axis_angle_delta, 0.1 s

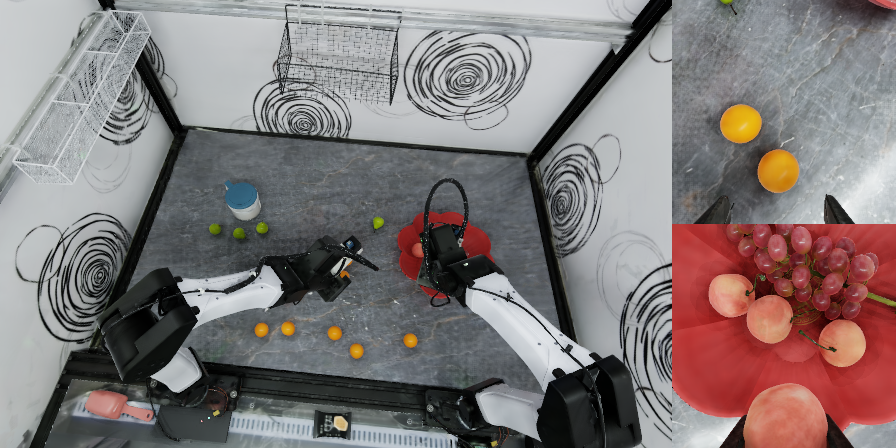R 280 -225 100, 38 -12 -92, -26 -96 2, 36. L 272 11 68, 41 -41 -82, -72 -70 -1, 54. Camera -38 4 896, 48 3 -88, 9 -100 2

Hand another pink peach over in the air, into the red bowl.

right position: 0.1 0.1 0.0; rotation: 0.66 -0.73 -0.17 0.5; gripper: 2.2
left position: 0.0 0.0 -0.2; rotation: -0.11 0.55 0.83 0.2; gripper: 5.3
